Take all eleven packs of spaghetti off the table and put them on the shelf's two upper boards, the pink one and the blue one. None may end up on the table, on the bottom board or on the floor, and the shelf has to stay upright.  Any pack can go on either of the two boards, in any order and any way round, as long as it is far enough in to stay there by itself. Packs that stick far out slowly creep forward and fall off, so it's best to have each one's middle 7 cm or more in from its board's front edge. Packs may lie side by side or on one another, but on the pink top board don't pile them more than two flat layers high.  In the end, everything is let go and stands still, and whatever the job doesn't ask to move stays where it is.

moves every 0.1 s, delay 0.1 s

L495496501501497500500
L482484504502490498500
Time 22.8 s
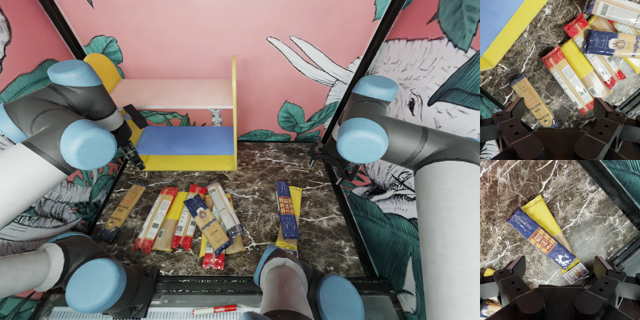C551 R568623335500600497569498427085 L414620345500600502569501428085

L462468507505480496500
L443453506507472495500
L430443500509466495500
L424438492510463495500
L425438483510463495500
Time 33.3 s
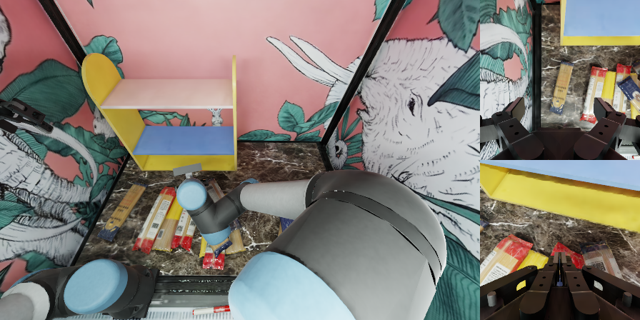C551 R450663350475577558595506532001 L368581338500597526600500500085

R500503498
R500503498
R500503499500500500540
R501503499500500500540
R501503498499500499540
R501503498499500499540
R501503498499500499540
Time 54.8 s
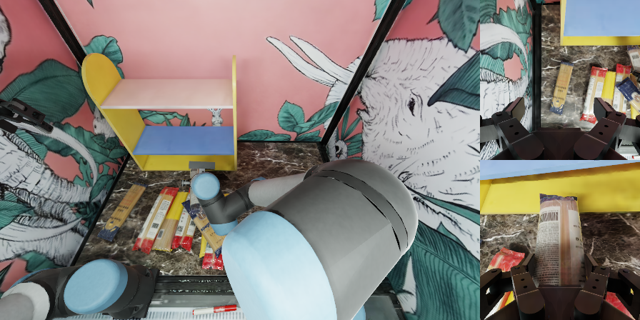C551 R454669356472579554596524515059 L368581338500597526600500500085

R495490504505505494490
R493487505507506491490
R495491504505505493490
R495492505506505492490
R495492507506506492490
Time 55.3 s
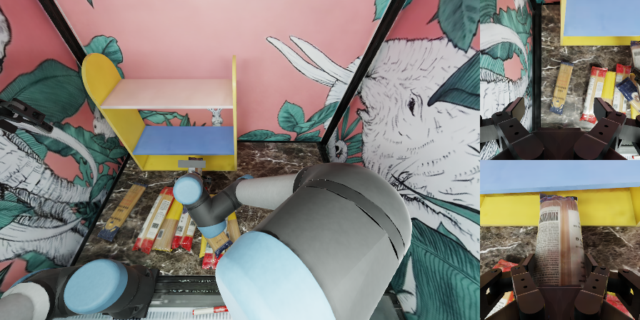C551 R451663358484576563599513510059 L368581338500597526600500500085

R493490509508507490490
R496494506505505494490
R496496508503503496490
R497496510501502497490
R496494514502502497490
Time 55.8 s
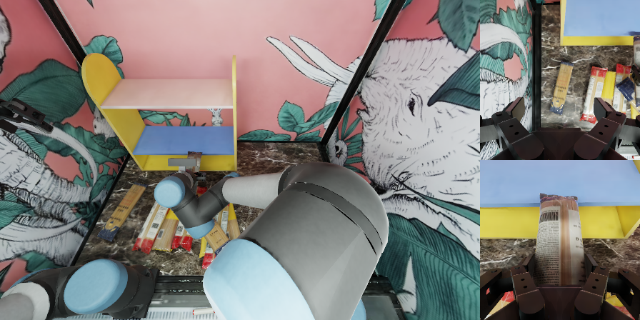C551 R449659362496571570600503503059 L368581338500597526600500500085

R496494513502502497490
R497498509
R498499510
R499500512
R498499517
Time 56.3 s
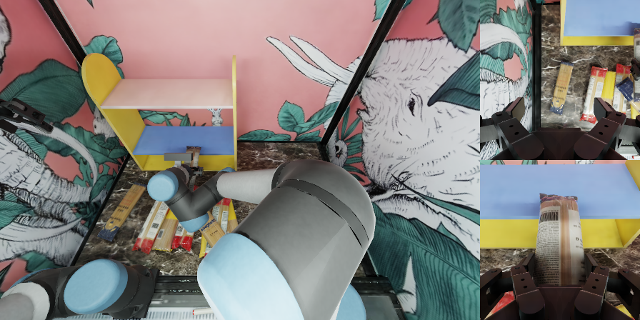C551 R447657366499569572600501501059 L368581338500597526600500500085

R498500517
R499501516
R500502516
R501502517
R501503517
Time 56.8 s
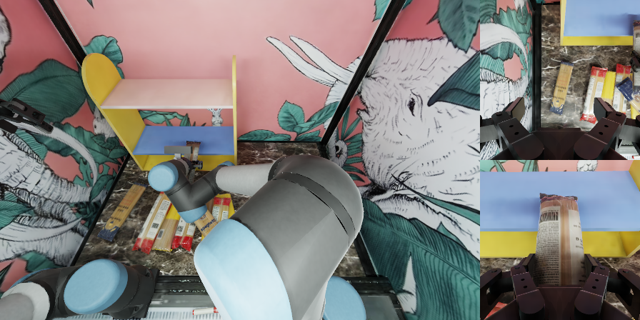C551 R446655373499569572600501501059 L368581338500597526600500500085

R501503517
R500504516
R500503517
R501504517
R501503518
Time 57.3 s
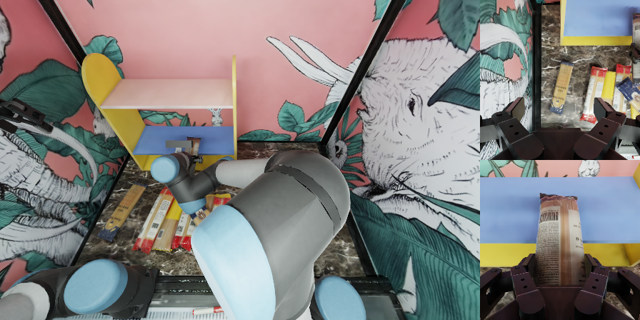C551 R445655380499569572600501501059 L368581338500597526600500500085

R501504518
R501503517
R501504517
R501503517
R501504518
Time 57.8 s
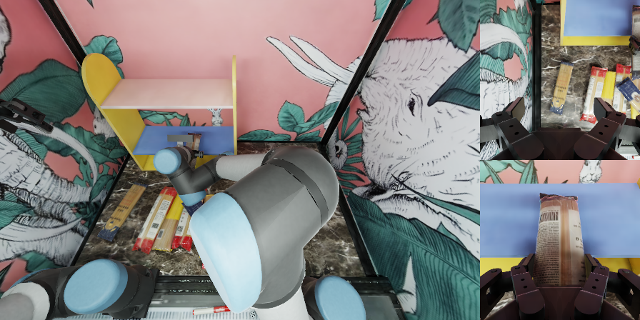C551 R445656388499569572600501501059 L368581338500597526600500500085

R501504518
R501504517
R501503516
R502503517
R501504518
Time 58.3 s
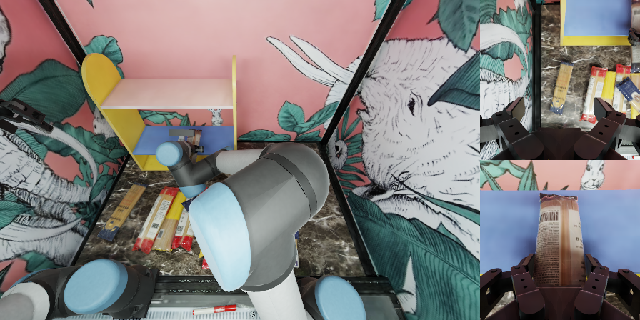C551 R445656395499569572600501501059 L368581338500597526600500500085

R501504518
R501504516
R502504516
R501504517
R501504518
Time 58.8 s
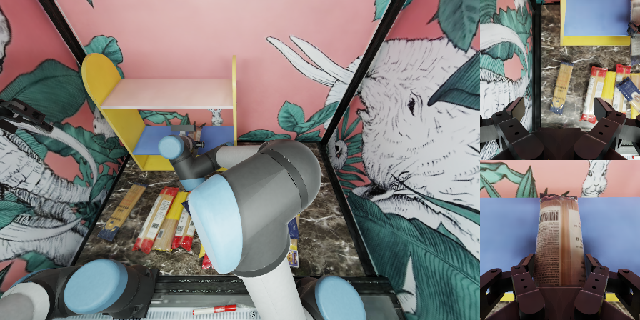C551 R444656402499569572600501501059 L368581338500597526600500500085

R501504518
R502504517
R501504517
R501503516
R501504515
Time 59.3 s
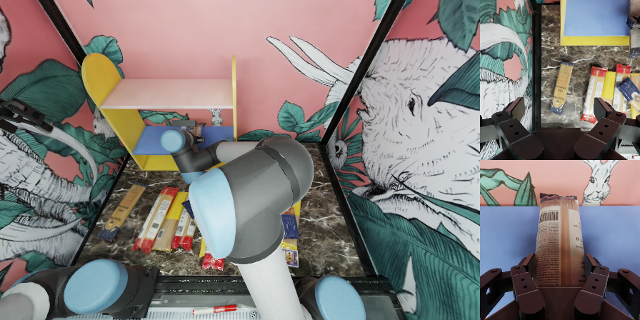C551 R444656409499569572600501501059 L368581338500597526600500500085

R502504514
R502504513
R502503512
R502503509
R502504509
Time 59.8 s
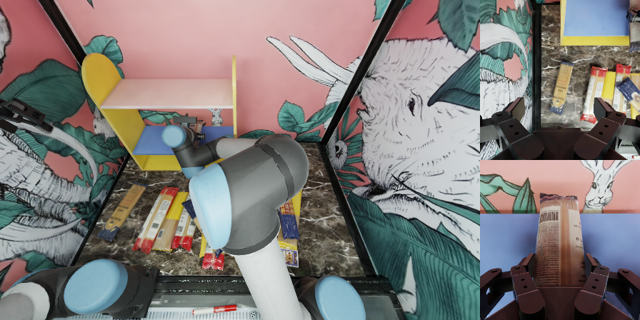C551 R443656415499569572600501501059 L368581338500597526600500500085

R502504508
R502504509
R502504508
R502504507
R501504506
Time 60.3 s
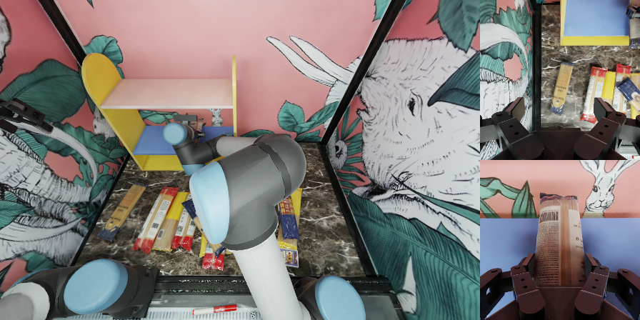C551 R443656418499569572600501501059 L368581338500597526600500500085

R502503506
R502503506
R502503506
R502504505
R502504505
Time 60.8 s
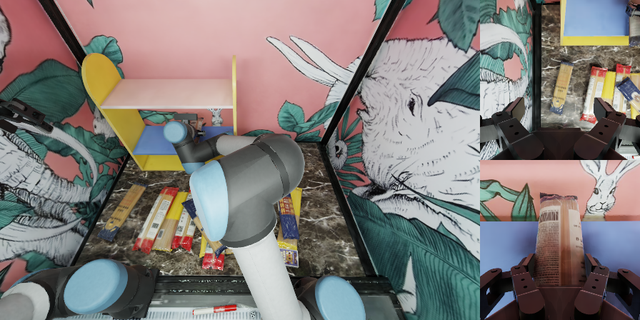C551 R443656420499569572600501501059 L368581338500597526600500500085

R502504504
R502503504
R502504504
R502504504
R502504505
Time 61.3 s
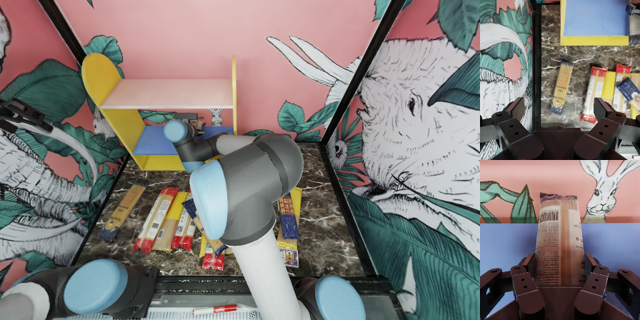C551 R443657421499569572600501501059 L368581338500597526600500500085

R502503505
R502503505
R502503504
R503504504
R503504503
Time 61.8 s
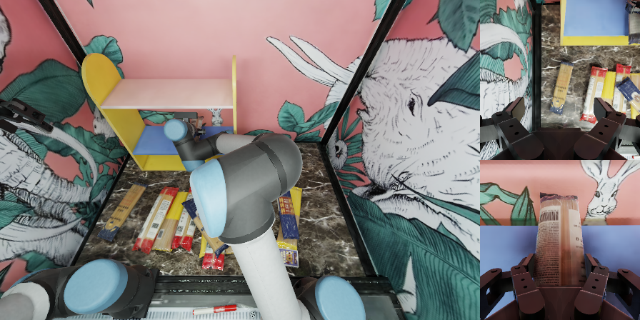C551 R443656422499569572600501501059 L368581338500597526600500500085

R502504502
R502503502
R502503502
R502502501
R501502501
R501502501
R501502501
R502502500
R502502500
R501502500
hold
R501505500
R502508500500500499490
R502510500
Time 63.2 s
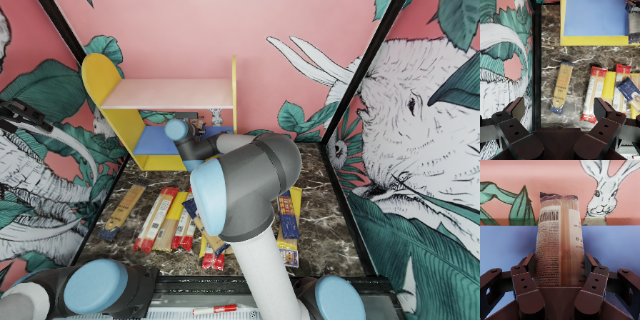C551 R443658423499569572600500501059 L368581338500597526600500500085

R502510499
R501509499
R501508499
R501506499500500500526
R501505499500500500526
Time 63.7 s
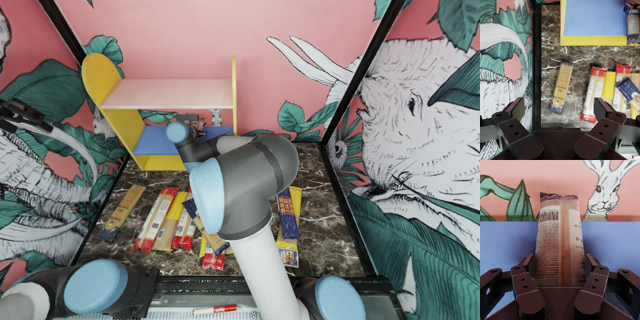C551 R444660423499569572600500501059 L368581338500597526600500500085

R501504499500500500526
R501503499499501499520
R501501493499501499509
R501499488
R501497483
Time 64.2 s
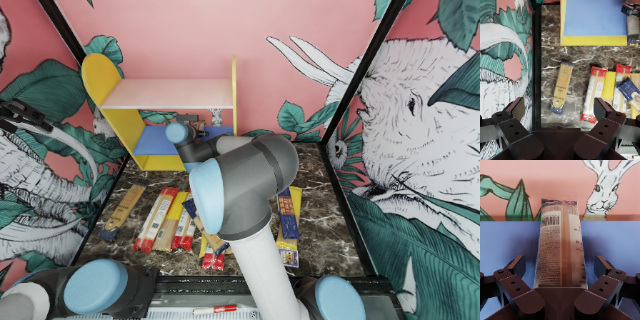C551 R444660421500569572600500500085 L368581338500597526600500500085

R501498486
R501497486
R500496486
R500494484
R500496486
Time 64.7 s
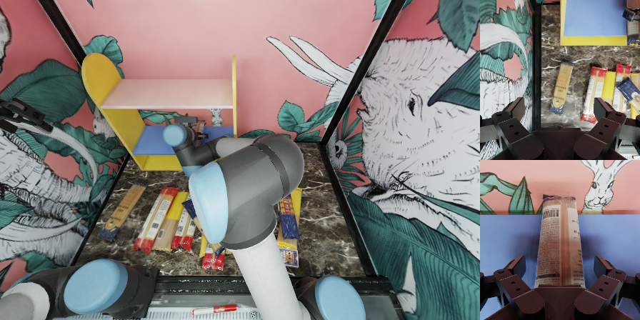C551 R444658416500569572600500500085 L368581338500597526600500500085

R501495486
R501494485
R501492484
R500494487
R500494487
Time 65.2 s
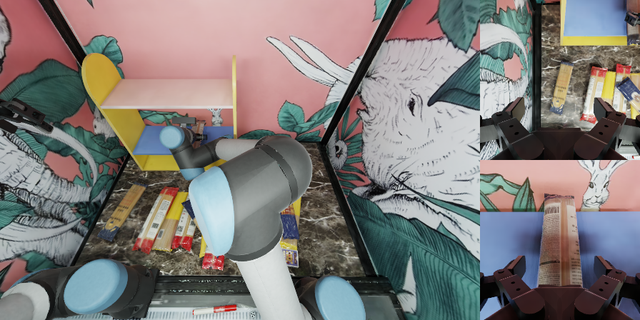C551 R444654411500569572600500500085 L368581338500597526600500500085

R501493487
R501491485
R501493488
R500497492
R501501496
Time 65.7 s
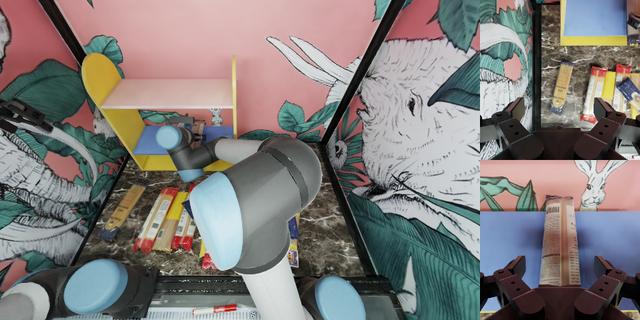C551 R444650406500569572600500500085 L368581338500597526600500500085

R501502497
R501502497
R501501498
R501502498
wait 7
R505499481
R515499447
R520498433
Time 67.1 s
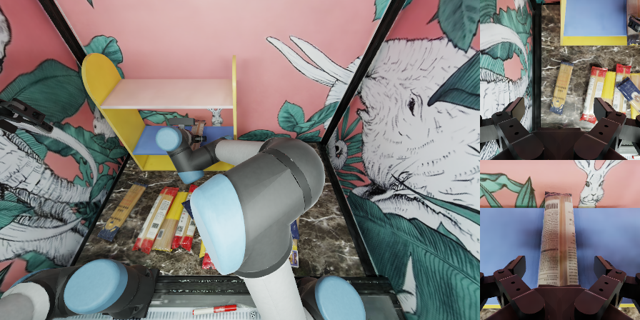C551 R446651399501570572600499500085 L368581338500597526600500500085

R513498456
R504498487
hold
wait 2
R501502496500499500500
R504507483498495500500
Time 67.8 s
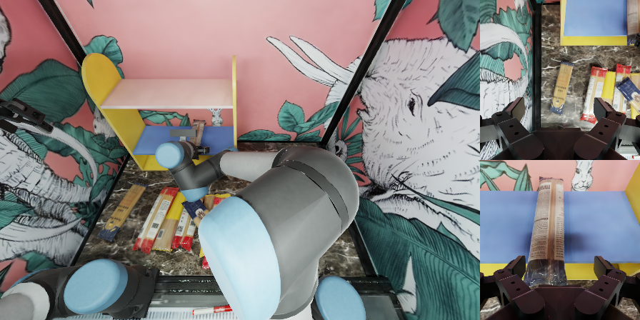C551 R450650387500570572600499500085 L368581338500597526600500500085

R509514464496490499500
R514520444495485498500
R519525428494482498500
R523528414494479498500
R526528405493477498500
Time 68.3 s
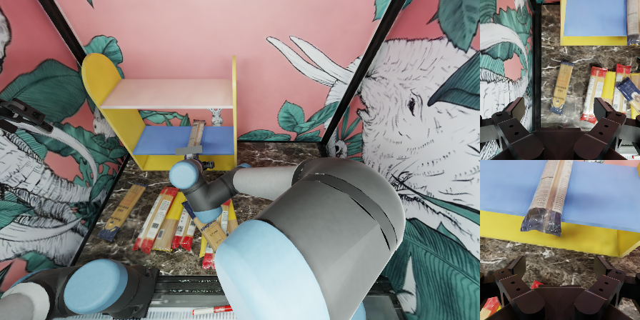C551 R455658366489574566598498519085 L368581338500597526600500500085

R529528401494475498500
R530526401495476499500
R529523407496478500500
R526519418497482500500
R521514436498485500500
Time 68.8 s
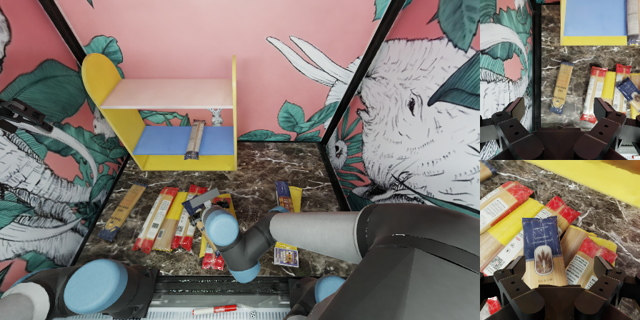C551 R469670323469580551585499553085 L368581338500597526600500500085

R514509459499490500500
R506504482499495501500
R501501496
hold
hold
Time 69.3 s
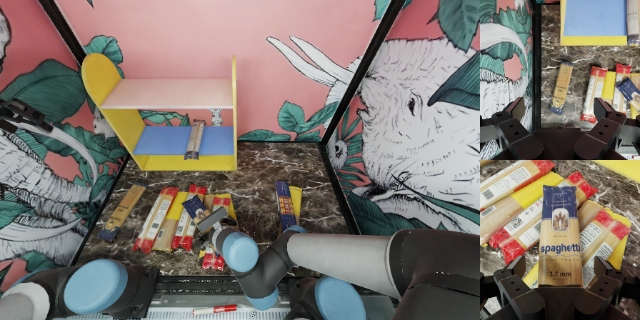C551 R473673309463581546578501562085 L368581338500597526600500500085

hold
R498505503
R496510506500500499500
R494513508499500498500
R495510506
R495509506
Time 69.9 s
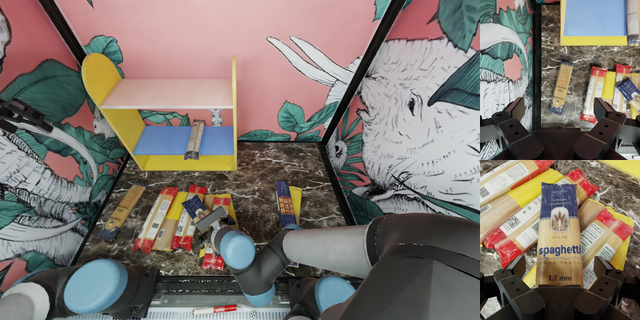C551 R471677311464582545578500562085 L368581338500597526600500500085

R495511506
R493513508
R495510507
R495510507
R495510507
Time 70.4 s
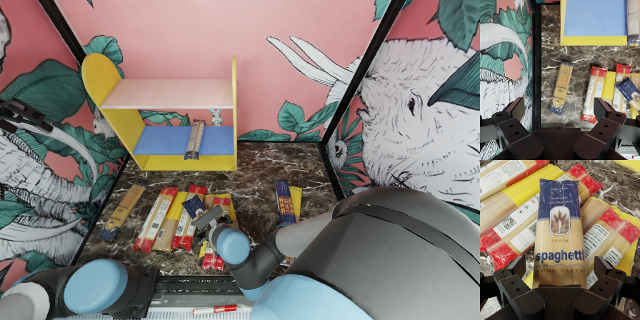C551 R470681314464582545578500562085 L368581338500597526600500500085

R493513508
R494510506
R495508505
R496506504
R497506504
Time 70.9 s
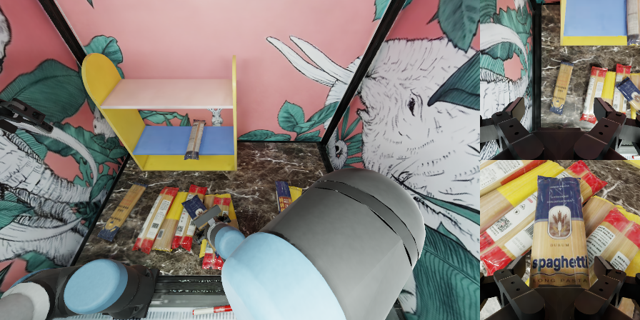C551 R468686316464582545578500562085 L368581338500597526600500500085

R497505503
R498503503
R498502502
R499500501500499500460
R499500501500499500460
